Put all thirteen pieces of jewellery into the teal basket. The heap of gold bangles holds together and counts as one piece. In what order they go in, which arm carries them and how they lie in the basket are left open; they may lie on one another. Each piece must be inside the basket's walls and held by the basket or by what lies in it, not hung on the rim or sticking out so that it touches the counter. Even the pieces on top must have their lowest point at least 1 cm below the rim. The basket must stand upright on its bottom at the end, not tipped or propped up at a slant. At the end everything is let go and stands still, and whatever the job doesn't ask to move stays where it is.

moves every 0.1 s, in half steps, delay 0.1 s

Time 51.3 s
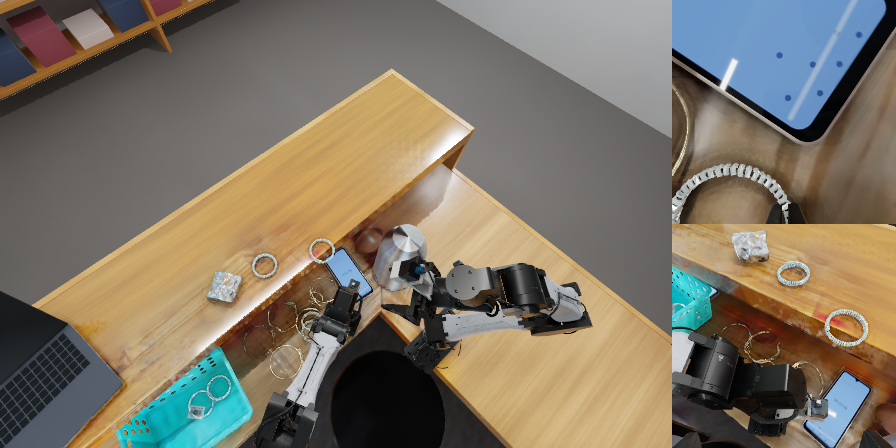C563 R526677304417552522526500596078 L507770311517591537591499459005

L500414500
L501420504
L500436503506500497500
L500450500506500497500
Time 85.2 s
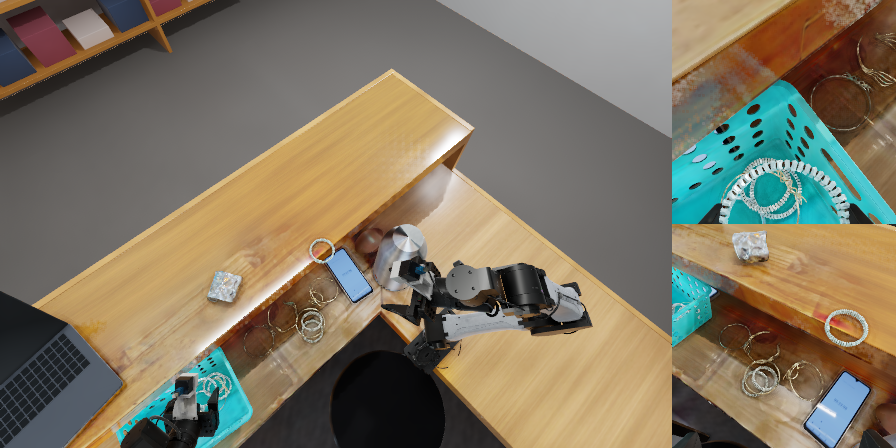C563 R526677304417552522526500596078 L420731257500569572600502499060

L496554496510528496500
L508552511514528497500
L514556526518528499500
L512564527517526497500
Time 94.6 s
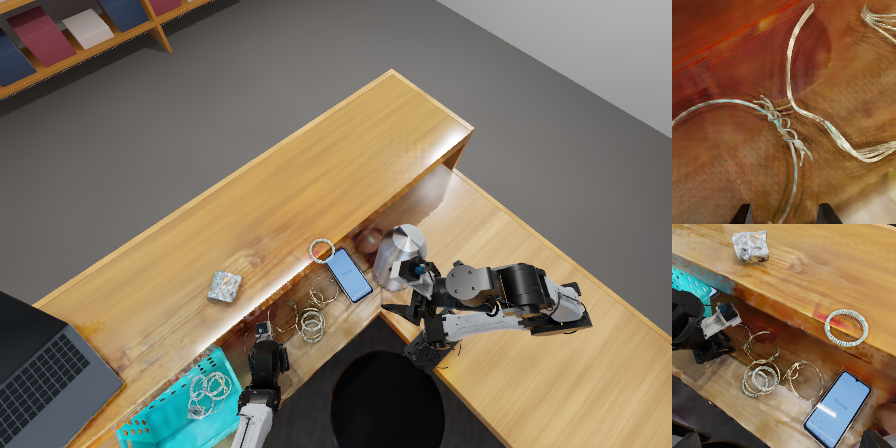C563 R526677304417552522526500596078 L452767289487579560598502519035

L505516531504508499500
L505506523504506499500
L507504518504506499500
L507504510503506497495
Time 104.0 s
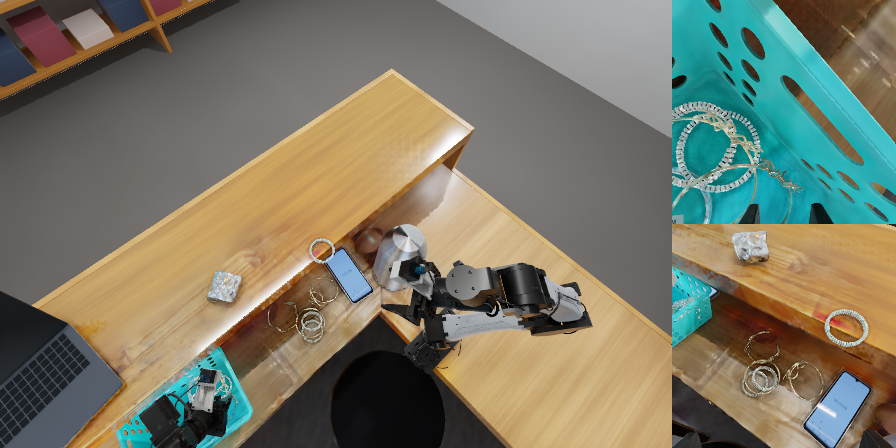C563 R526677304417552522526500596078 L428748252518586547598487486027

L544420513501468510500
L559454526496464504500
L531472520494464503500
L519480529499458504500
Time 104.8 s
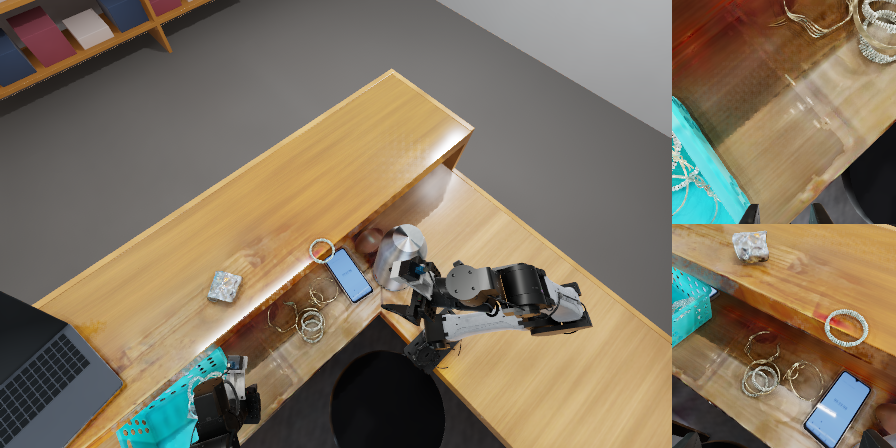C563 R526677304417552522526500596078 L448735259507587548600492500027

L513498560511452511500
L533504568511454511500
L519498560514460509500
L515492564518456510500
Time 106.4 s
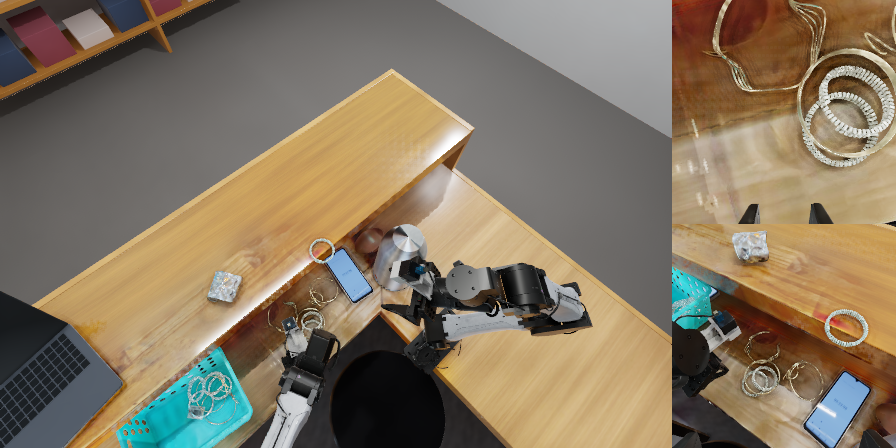C563 R526677304417552522526500596078 L475751284478587544590501543027

L495486538517482509500
L495486538515482507500
L492488535515482507500
L491490534515484507500
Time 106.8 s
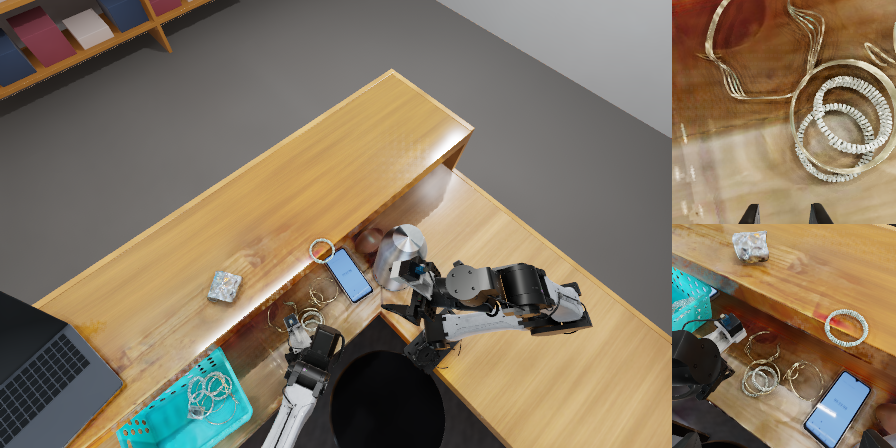C563 R526677304417552522526500596078 L476752286475587543588502547027

L491488528514486509500
L491484525515488507500
L491478525515490507500
L490478524515490507500
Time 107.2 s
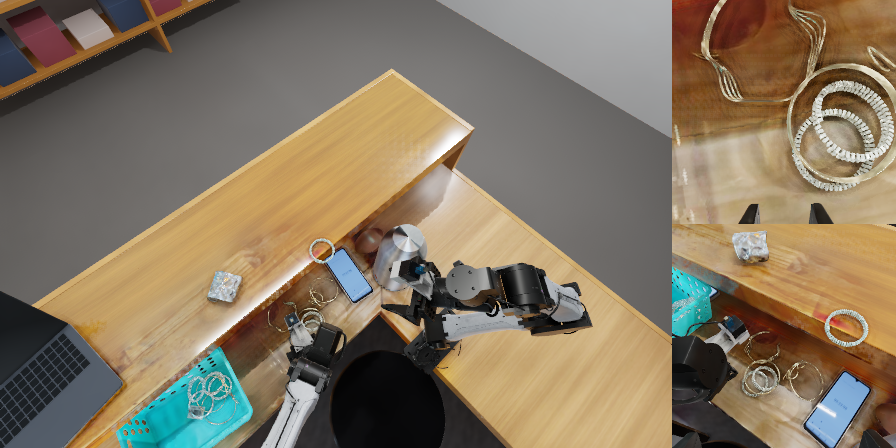C563 R526677304417552522526500596078 L476754287474586543587502549027

L488478522513490507500
L488478522513490507500
L490482518513492507500
L491490511508494506500
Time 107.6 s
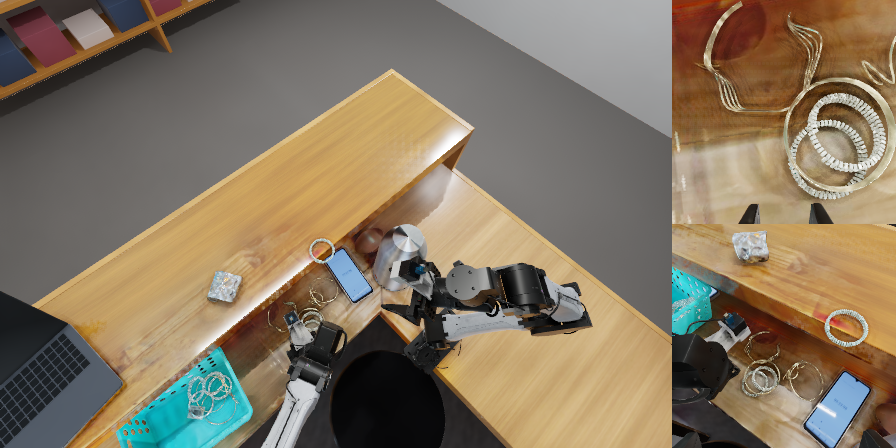C563 R526677304417552522526500596078 L476752289472585546586501551027

L493496504504498504500
L496500501
hold
L499504499
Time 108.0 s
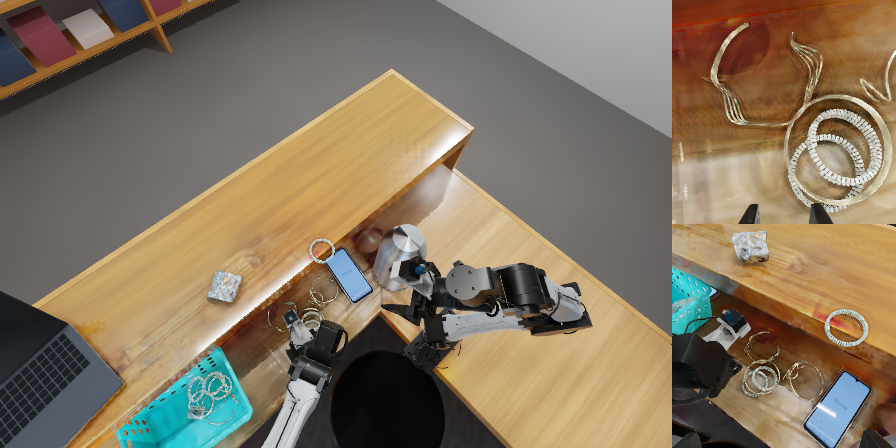C563 R526677304417552522526500596078 L475750291469582548585501553027

L500504497
L499504496
L499504496
L499504496
L500504497
L500504497
L501504496
L496526504497494500500
L488548514496488499500
L484568524494484497500
L477572531497482497500
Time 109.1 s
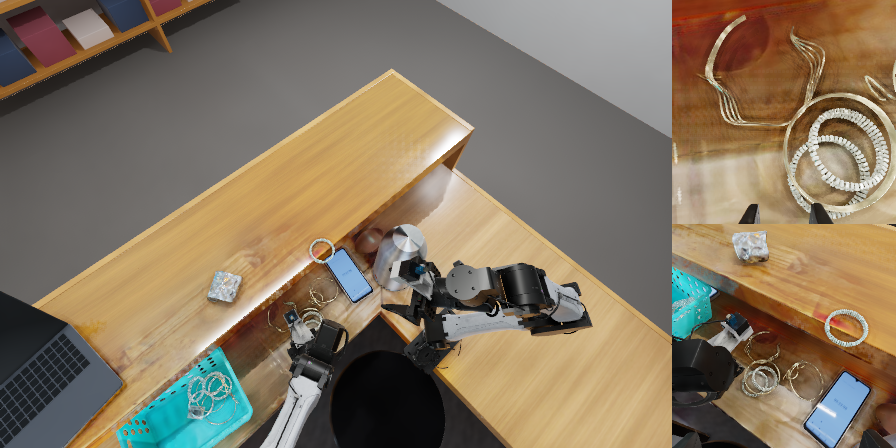C563 R526677304417552522526500596078 L475755291468583545584503554027

L477552534501486496500
L483534534507490496500
L490516530509494494500
L494510525507496496500
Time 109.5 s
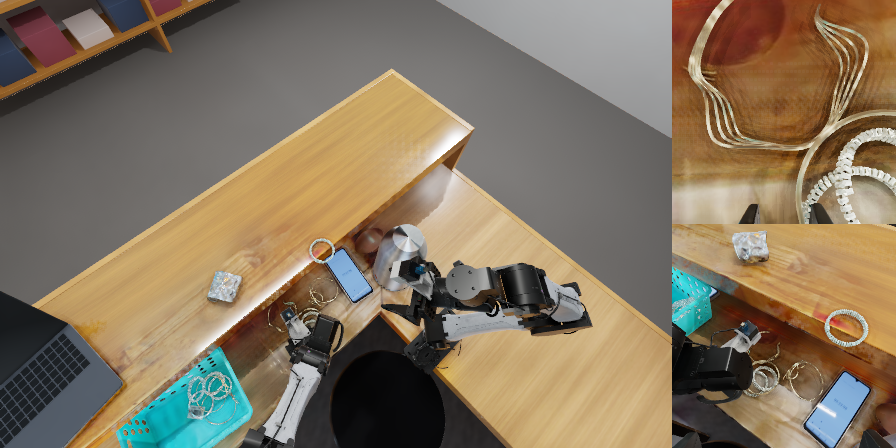C563 R526677304417552522526500596078 L471765294465584541581504559027

L494510517
L494510511
L496506510500498497495
L496502507500498497495
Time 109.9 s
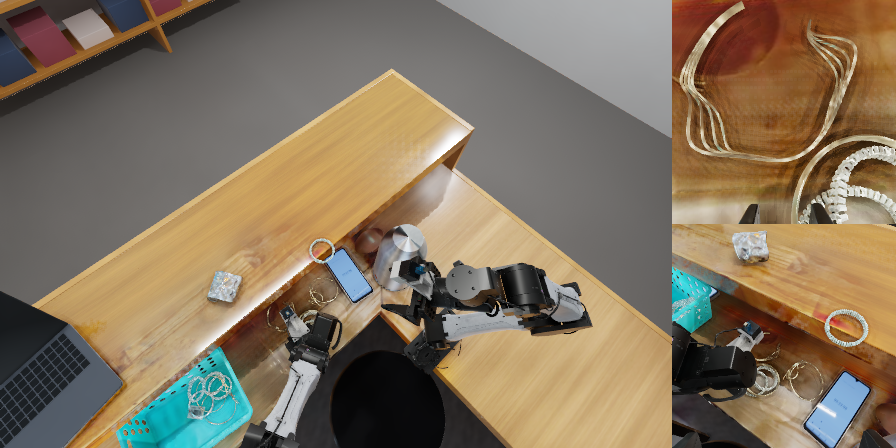C563 R526677304417552522526500596078 L471766296466583543580502560027

L496504504500500497490
L496502504500500497490
L497502503500500497490
L499504501499500499492
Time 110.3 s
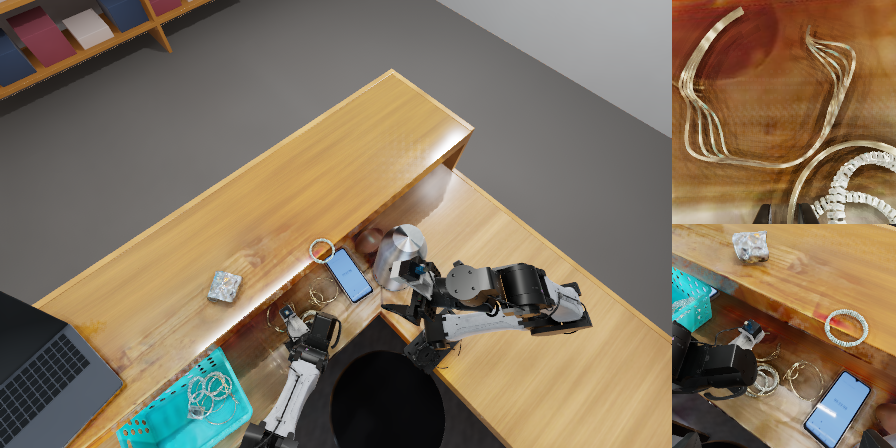C563 R526677304417552522526500596078 L471766297466583544580501560014

L500504500499500499494
L501502499499500499495
L501502499497500500495
L501502499497500500495
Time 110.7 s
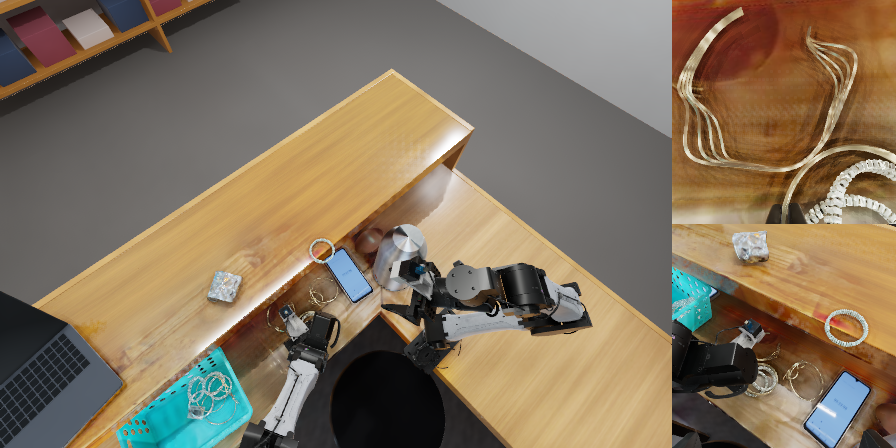C563 R526677304417552522526500596078 L470766297466583544580501560005

L500502497499500501495
L501482499499500501505
L501462499
L501436501
L501416504
L501424504
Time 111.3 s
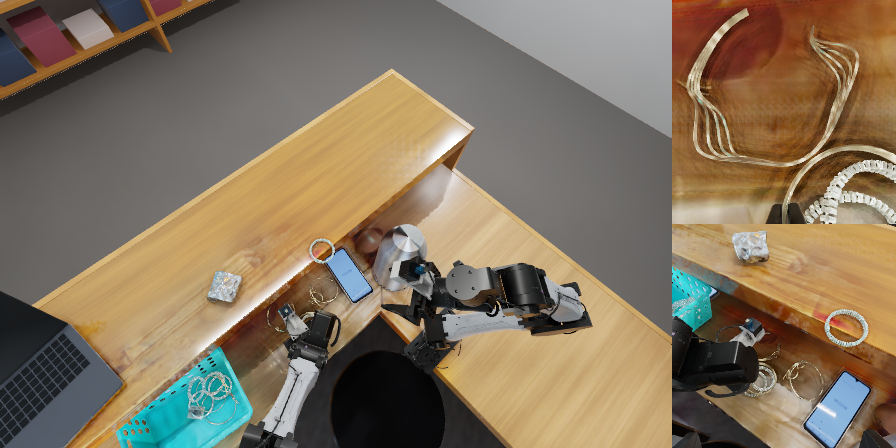C563 R526677304417552522526500596078 L470764297466585541580504560005

L500436503507500499500
L500452500507500499500
L500462503509500497500
L501460507510500496500
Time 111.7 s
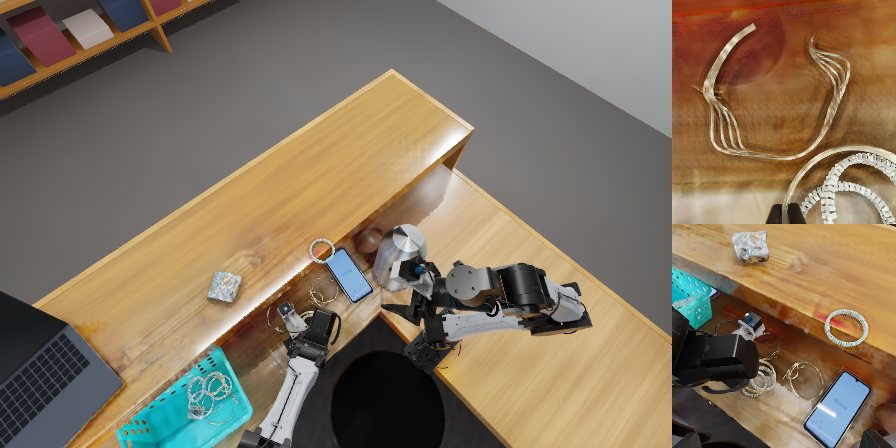C563 R526677304417552522526500596078 L470760296465585539580505560005

L501460510511500497500
L500464508510500499500
L501476507507500499500
L500488506
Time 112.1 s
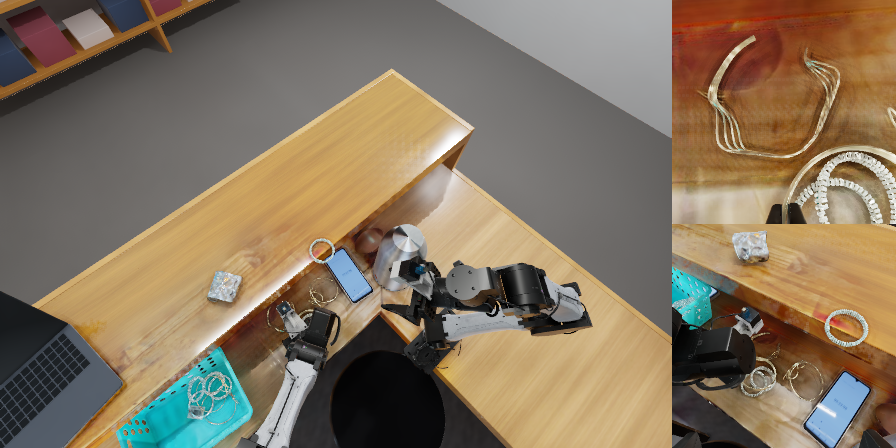C563 R526677304417552522526500596078 L471756297467584542580502560005

hold
hold
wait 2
L489474480506510506500
L479444459510520513500
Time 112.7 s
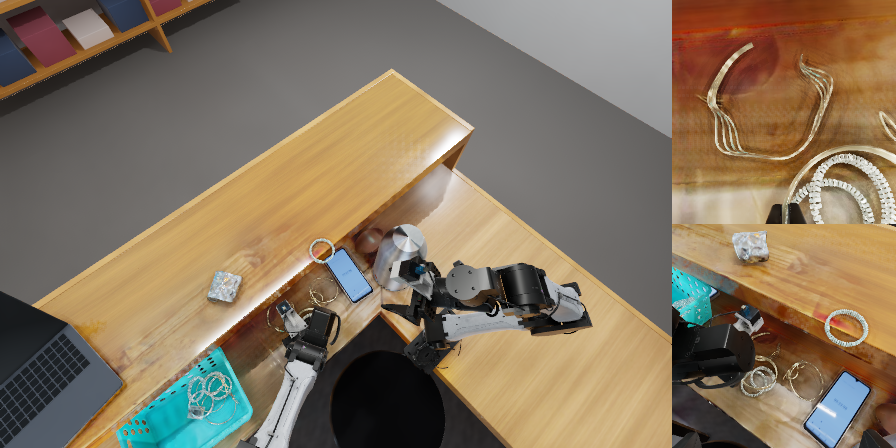C563 R526677304417552522526500596078 L471755297467584543581501559005

L460436441511526514500
L447440443510528513500
L438458451507528513500
L458488468501522510500
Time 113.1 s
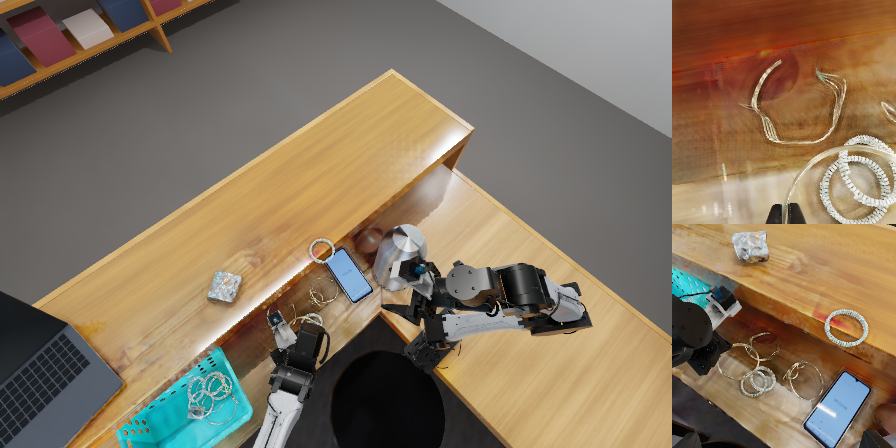C563 R526677304417552522526500596078 L464743288468579552586502550005

L465496470498526507500
L464496468499530504500
L448492455499532504500
L468490470500526503500
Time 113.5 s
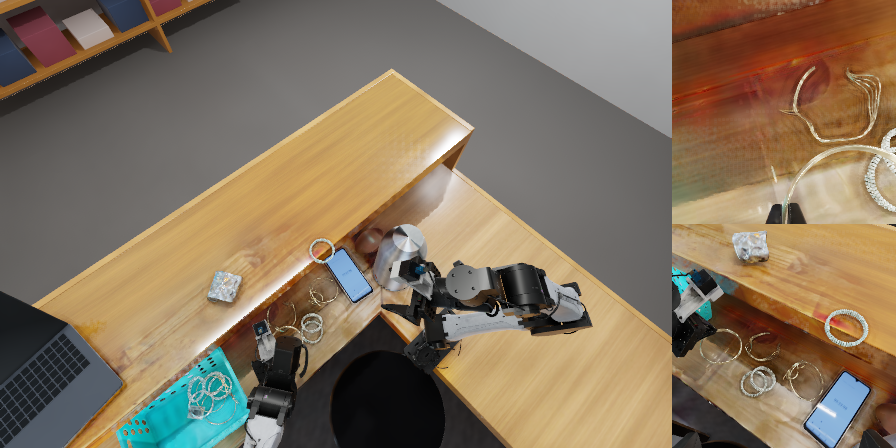C563 R526677304417552522526500596078 L454740282469578555590506542005

L473490476501528504500
L471496473499532504500
L453498457497534503500
L468498470499528501500
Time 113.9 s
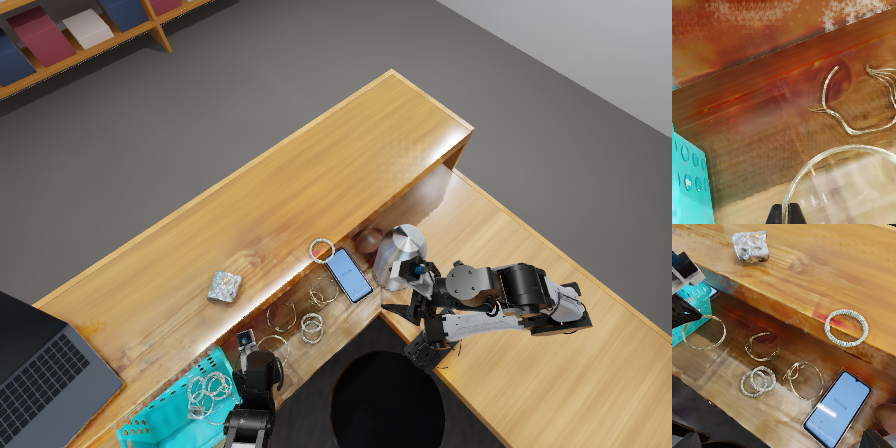C563 R526677304417552522526500596078 L446735276473576558594508534005

L475498471499532501500
L475504469496536501500
L457504456496536501500
L476504467497530500500
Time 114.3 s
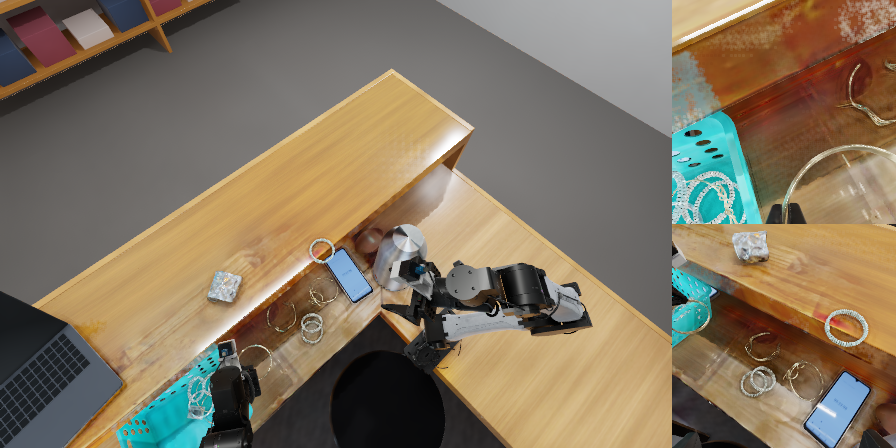C563 R526677304417552522526500596078 L435731270475575562596510526005

L485506470499536501500
L482512470497540500500
L460508458499540501500
L479508473500534500500
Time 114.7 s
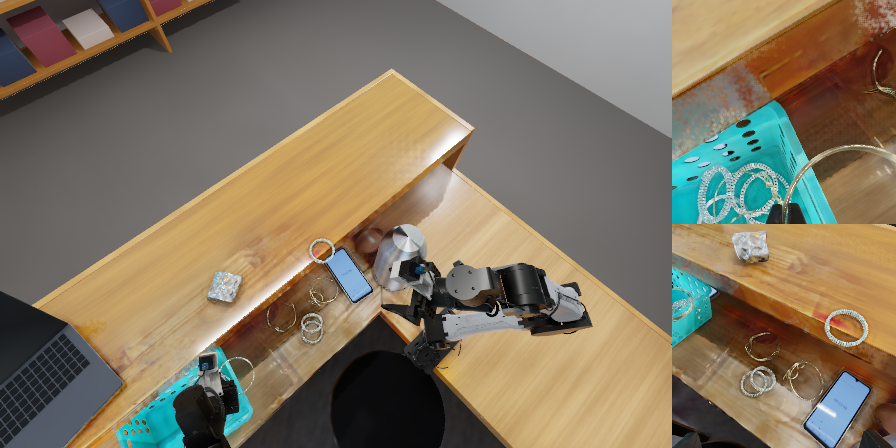C563 R526677304417552522526500596078 L426729263478574563598513518005

L488508479501540501500
L482506479504544501500
L459504467506544503500
L476504484506538503500
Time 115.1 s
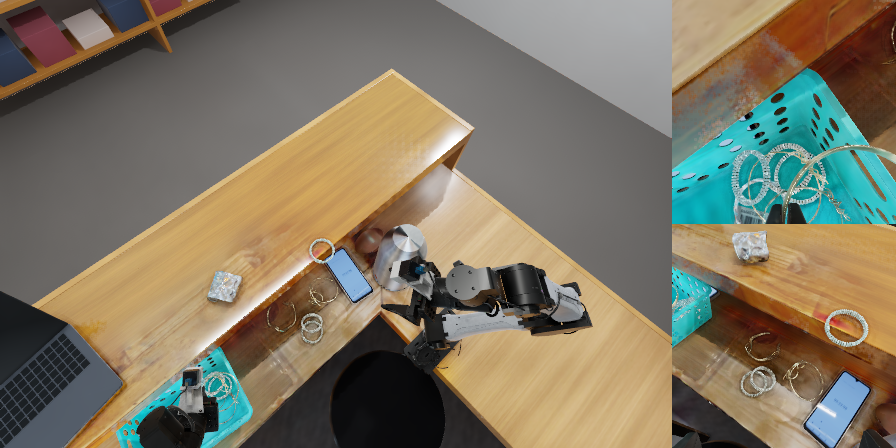C563 R526677304417552522526500596078 L417730256483575564598516508005

L487520496507544504500
L489538497507546507500
L473552490507542507500
L484574501504538504500
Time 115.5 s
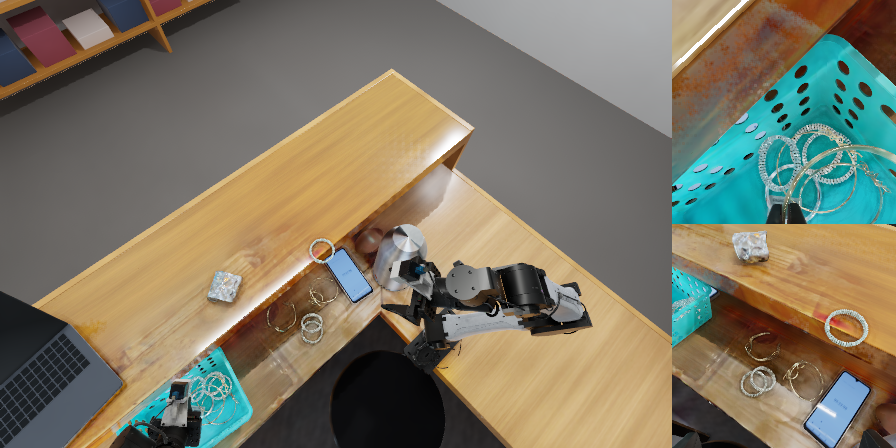C563 R526677304417552522526500596078 L410733251488575565598520494005

L503588520503536503500
L514582528503530500500
L512572530504524499500
L512558533504518499500
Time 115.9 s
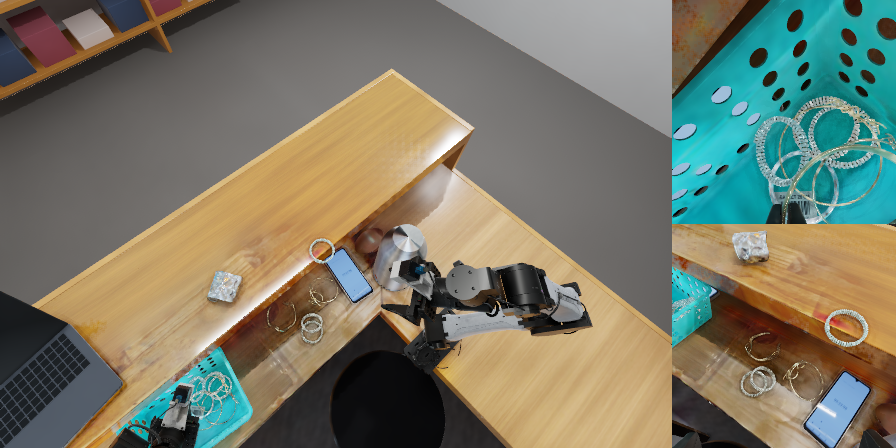C563 R526677304417552522526500596078 L407745250494578562596521482005

L512554530504516496500
L515548524503512494500
L514544520503510494500
L517540517502508493500
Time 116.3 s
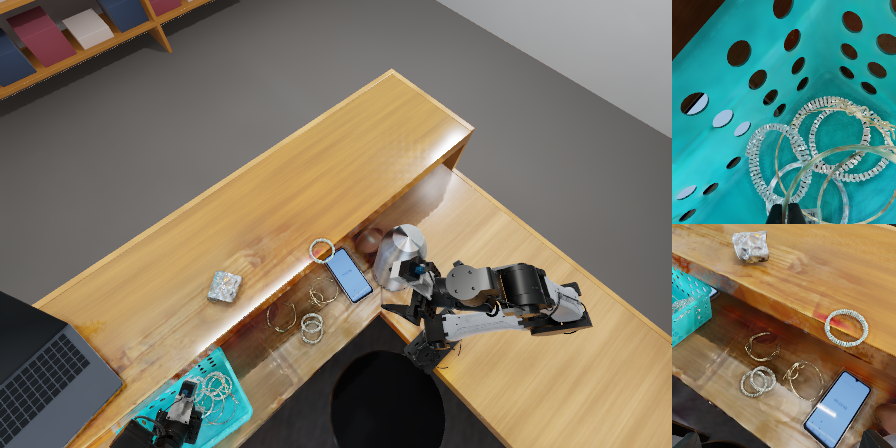C563 R526677304417552522526500596078 L407751252497578562595522477005

L518538516502508493500
L518540513500506492500
L520538509500506492500
L520538509500506492500
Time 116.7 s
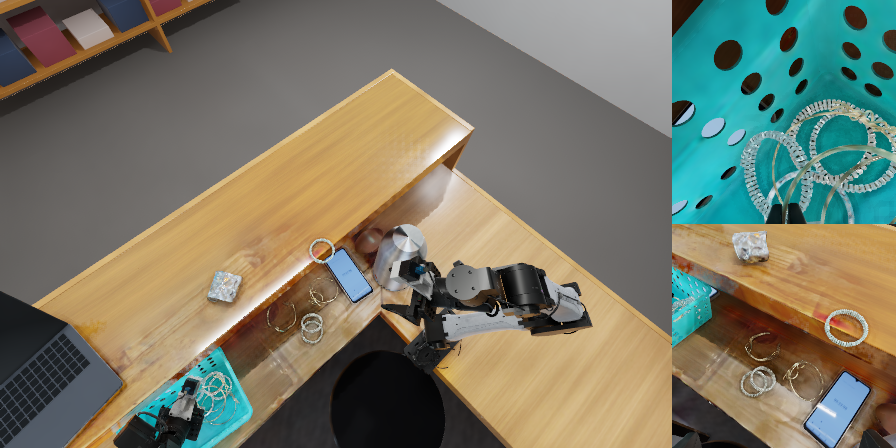C563 R526677304417552522526500596078 L407754254498579562594522476005

L521540507497506491500
L521538507497506491500
L521534505497504491524
L518528502500504492524
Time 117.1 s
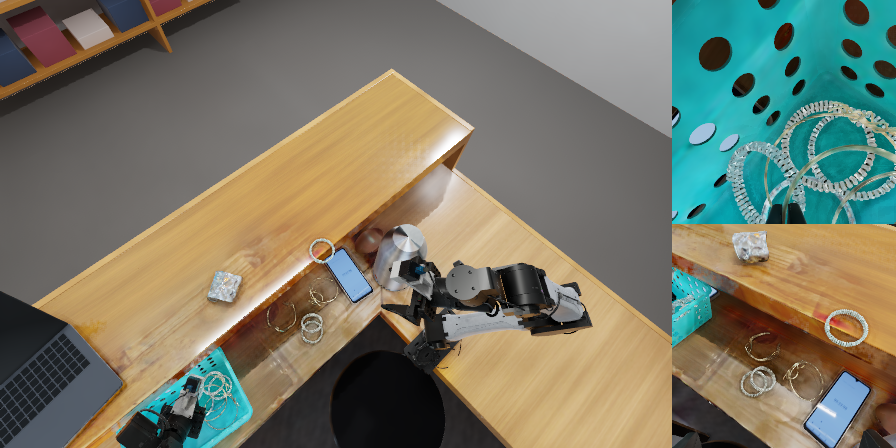C563 R526677304417552522526500596078 L407756255499579561594521474009

L518526502500504492516
L520526500500504492500
L521526502499504490500
L520522500500504492500
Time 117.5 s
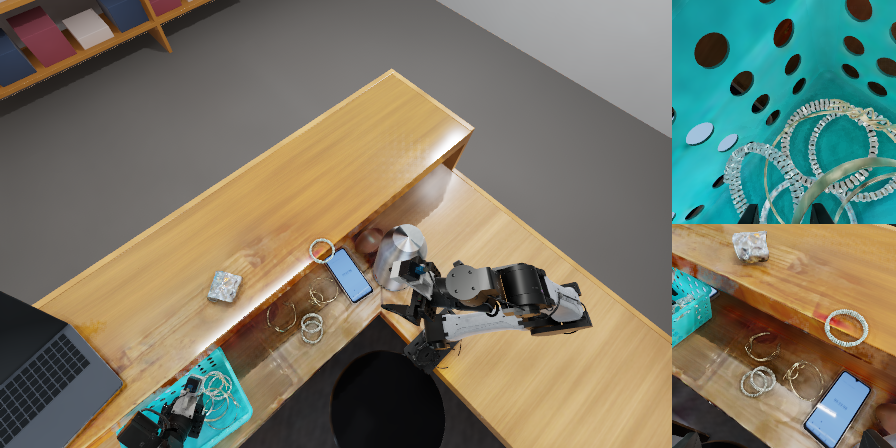C563 R526677304417552522526500596078 L407757255499579561594521474028

L514512503502504493500
L508500506
L504494507
L504496504
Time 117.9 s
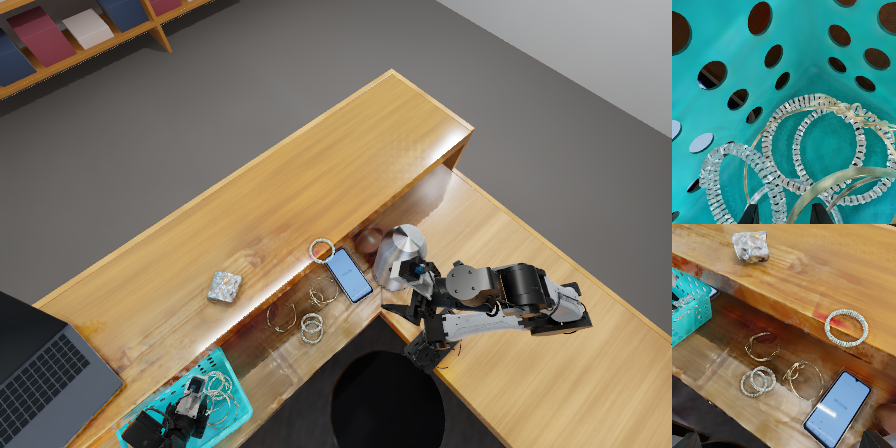C563 R526677304417552522526500596078 L409760254502580560595518473028

L503496503
hold
hold
hold
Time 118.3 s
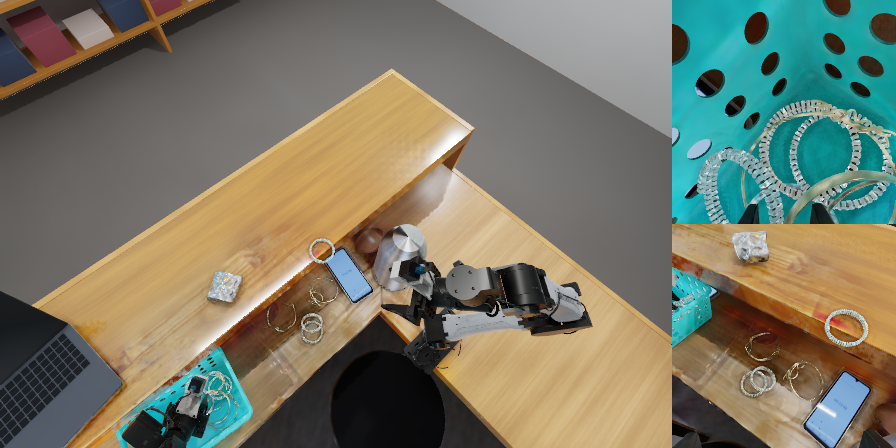C563 R526677304417552522526500596078 L409759255503579561595518473028

hold
L507474496
L516448490499504501500
L533416493
L542392498501506504500
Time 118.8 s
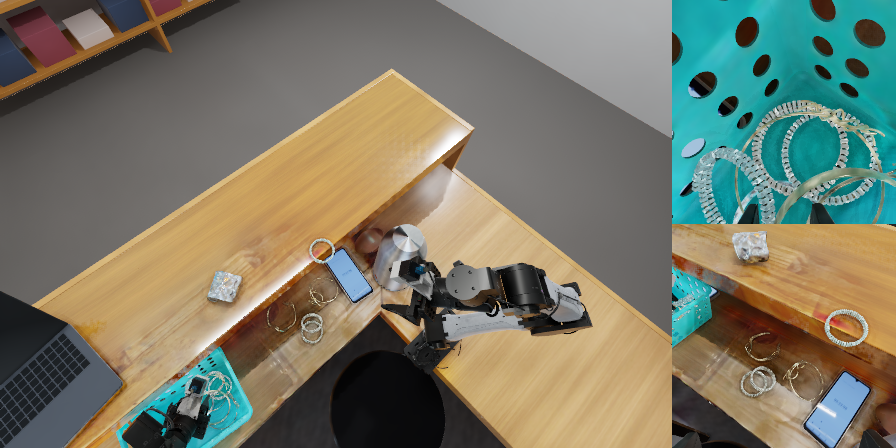C563 R526677304417552522526500596078 L411757254504579561594517472028

L565388512501506499500
L580396522499502493500
L591410537496496487500
L591420545495490486500
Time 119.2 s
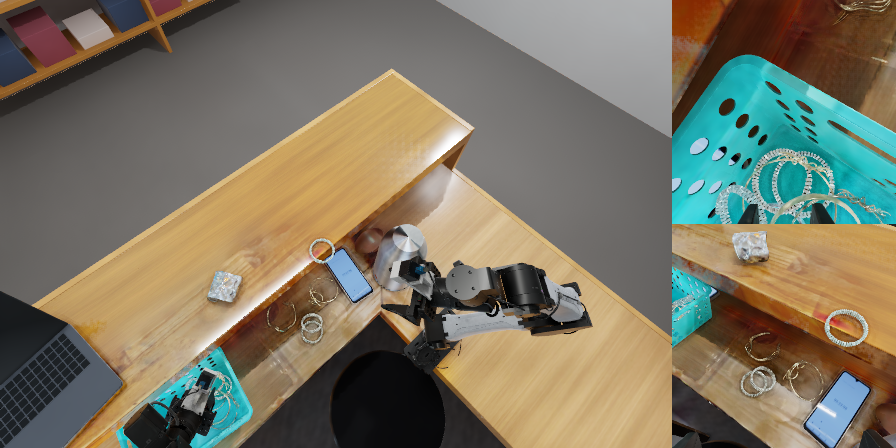C563 R526677304417552522526500596078 L422738260508576565591521464028

L574436545496484487510
L556448540496480490510
L543454539497478491506
L521462527499478496500
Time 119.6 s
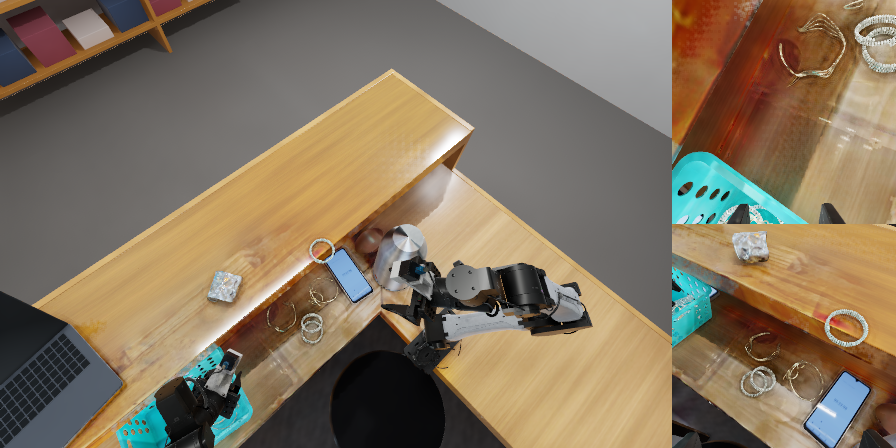C563 R526677304417552522526500596078 L438729269515576564591515461037

L521460533500480497515
L525462540500482497515
L535456550501484499509
L522464540501484499500
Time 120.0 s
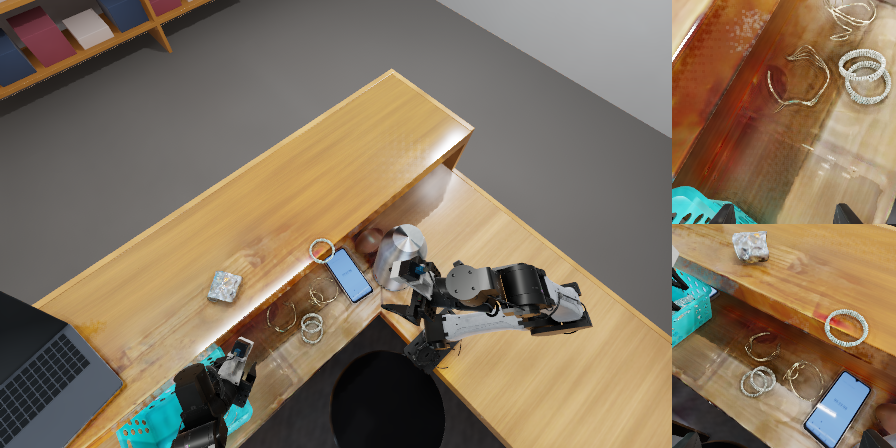C563 R526677304417552522526500596078 L446724274516575564592512463052

L519462540503482500516
L522460546504482499516
L533452557504484499509
L522460546504484499500
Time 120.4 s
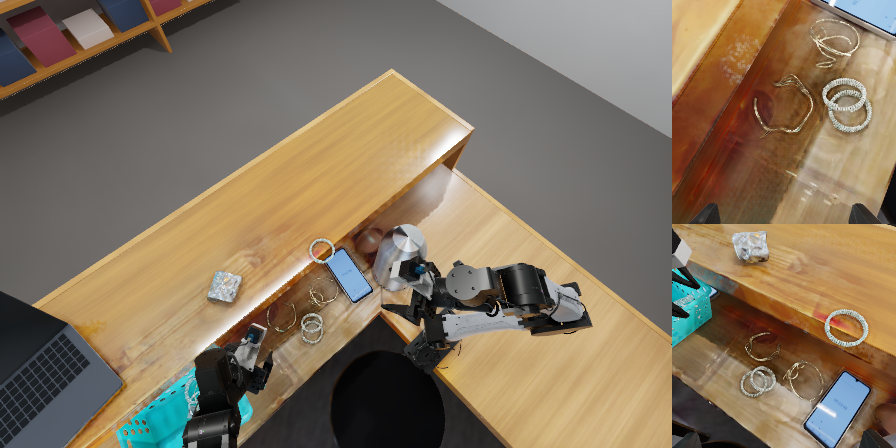C563 R526677304417552522526500596078 L454719281517575564592510463067

L516462548504484499516
L519462551504484499516
L529456564506484497508
L522464551506486500500
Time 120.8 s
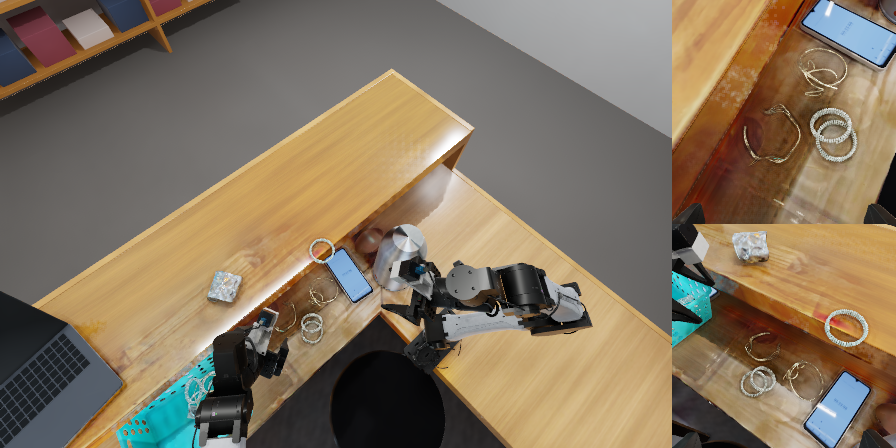C563 R526677304417552522526500596078 L461715289519573565593508464083

L518468553504484499510
L516466560506484497511
L524462574507486496507
L518470558507488499500
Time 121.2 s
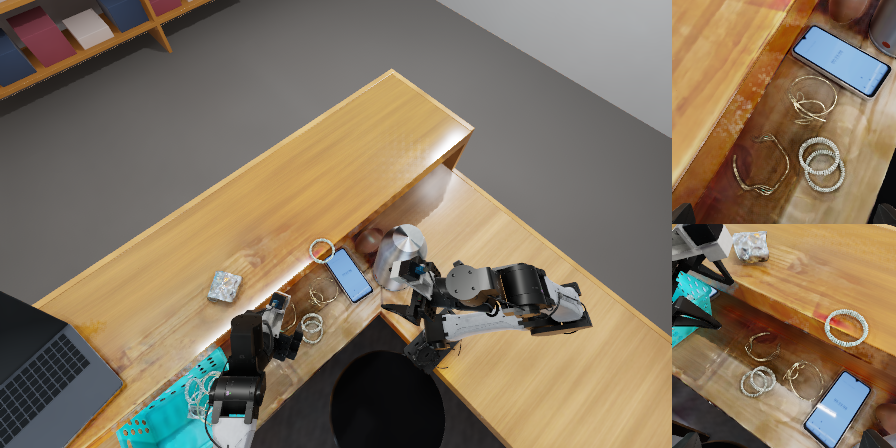C563 R526677304417552522526500596078 L468711297520572566593506465092

L518470558507488499500
L517468564507486499500
L527462577509488497500
L518472561506488497500
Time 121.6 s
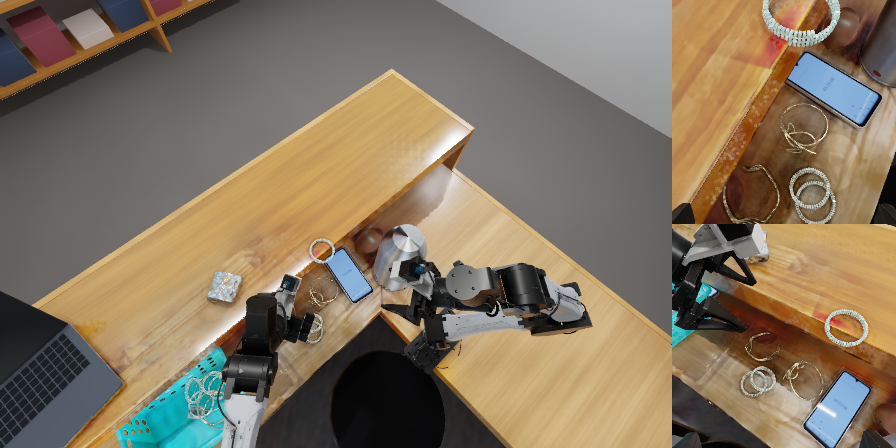C563 R526677304417552522526500596078 L474708307522570567593504465093

L516478557503488497500
L516480560503486497500
L520478567506488497500
L519484560506488497500
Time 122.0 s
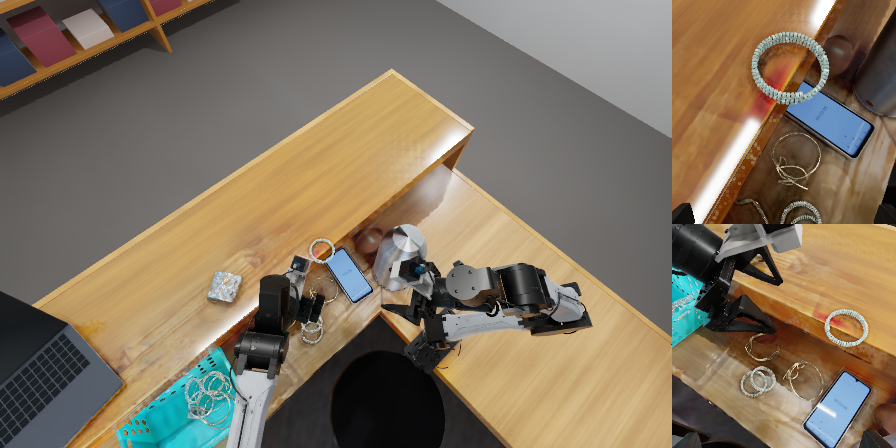C563 R526677304417552522526500596078 L480705316524569569594502465093

L509494550503488497500
L502494542503488497500
L498496538503488500500
L498498533503490500500
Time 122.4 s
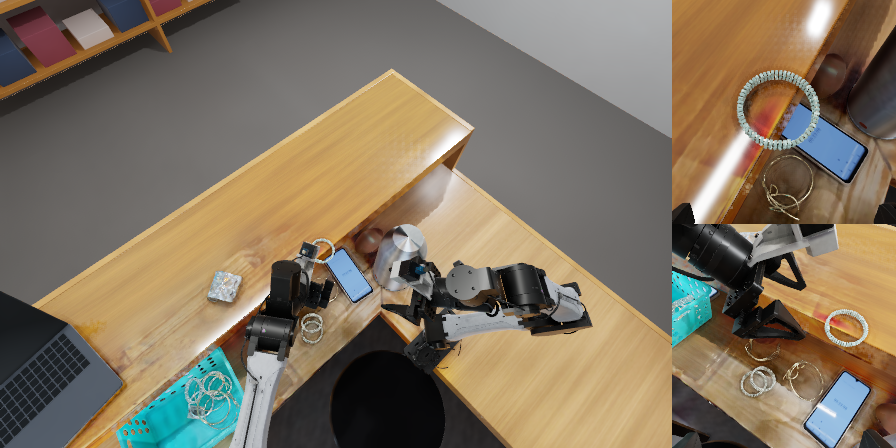C563 R526677304417552522526500596078 L485705324526567569594500465093

L497496528504490501500
L494496525504490501500
L493494527504490501500
L494494528504490501500
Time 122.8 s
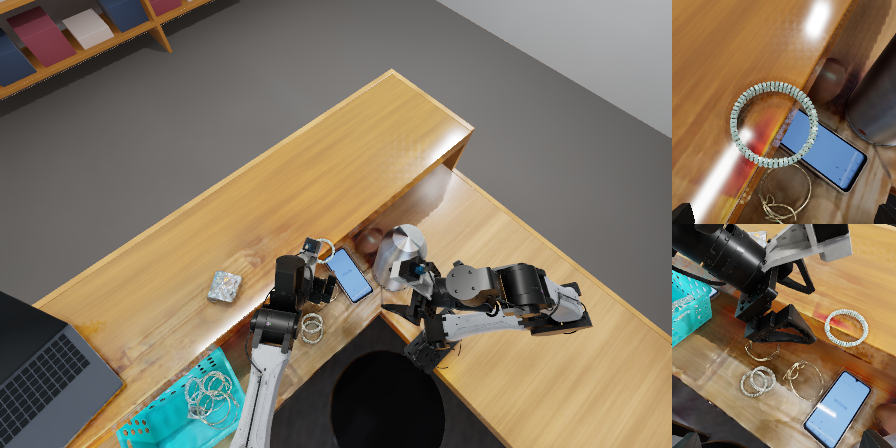C563 R526677304417552522526500596078 L486706326527567569594499465093

L494494528504490501500
L493496521504490501500
L490496515504490501500
L487494513504490501500
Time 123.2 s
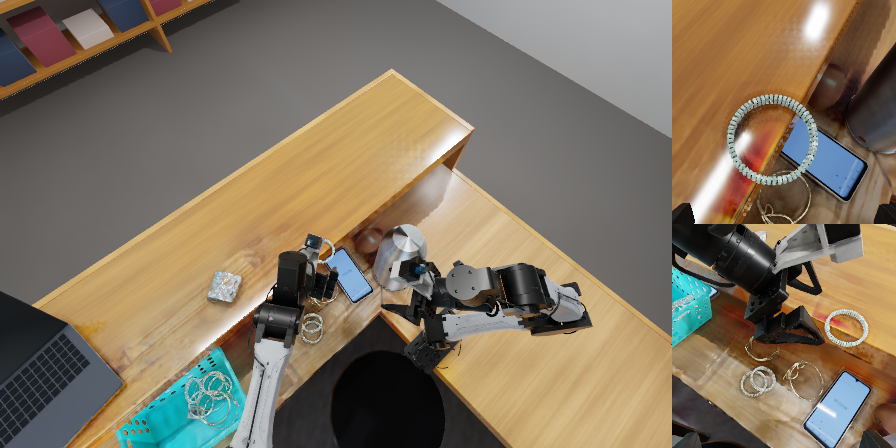C563 R526677304417552522526500596078 L487706329527567569594499465093

L486492511504490501500
L486492511503490503500
L486492511503490503500
L489492511504490501500
L490496507501494501500
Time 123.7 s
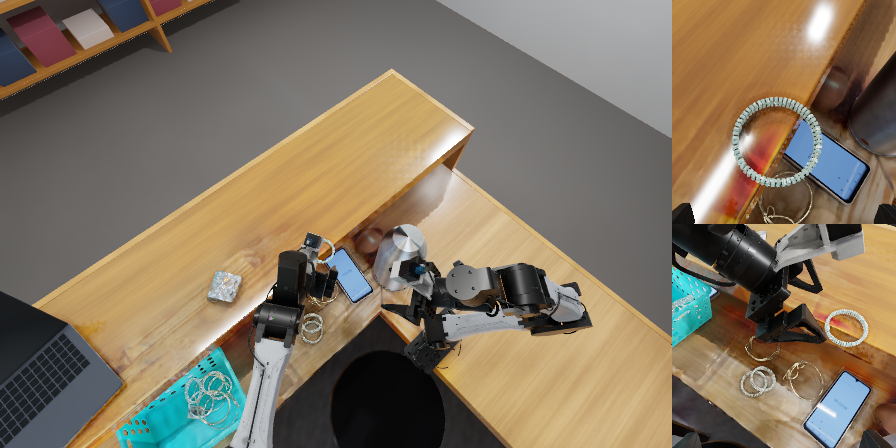C563 R526677304417552522526500596078 L487705329525567570594499467093

L494498506
L497498506
hold
hold
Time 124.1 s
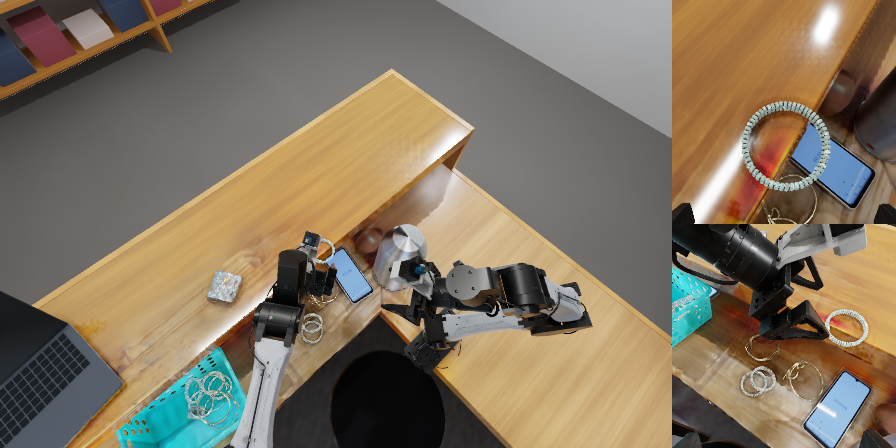C563 R526677304417552522526500596078 L486705330523566571595500469093

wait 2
L507514516
L514528534
L518542547
L520550553
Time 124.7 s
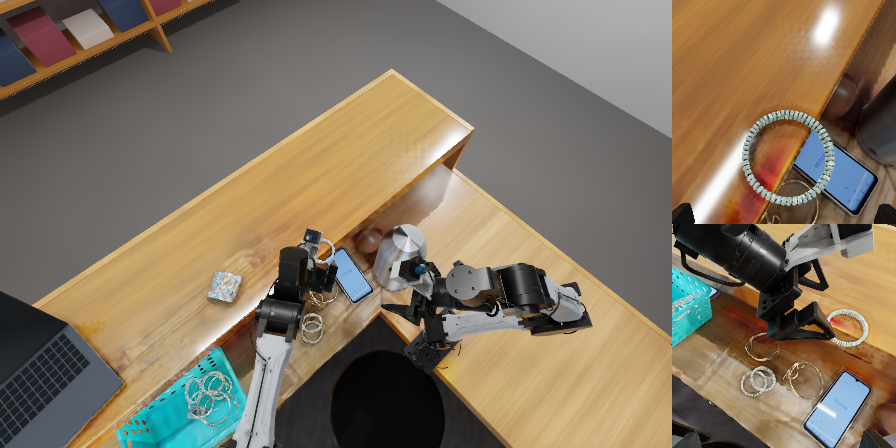C563 R526677304417552522526500596078 L486707334523566571595500469093

L521542547
L521528544
L516512534507500499500
L511508526507500499500
